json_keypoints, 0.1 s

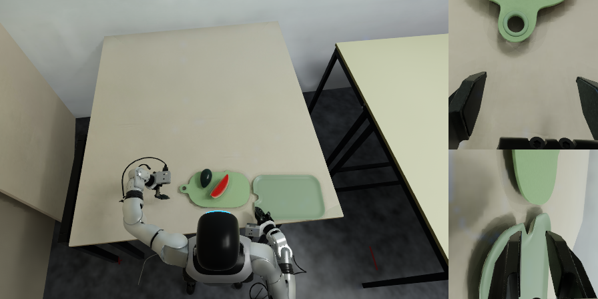R 213 -149 52, 81 40 -43, 45 4 89, 21. L 288 235 68, 4 -56 -83, -99 -11 3, 80. Camera -132 -14 1154, 50 1 -87, 4 -100 1
{"right": {"points": [115.2, -197.0, 103.1, 203.3, -150.3, 33.3, 221.9, -148.6, 69.9]}, "left": {"points": [283.8, 301.9, 167.6, 238.5, 230.0, 69.2, 338.1, 240.5, 66.6]}}

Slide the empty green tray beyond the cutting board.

{"right": {"points": [103.4, -273.7, 109.8, 200.2, -227.8, 52.2, 218.1, -242.3, 84.4]}, "left": {"points": [274.8, 311.5, 180.6, 229.0, 238.0, 83.2, 330.3, 247.9, 81.2]}}
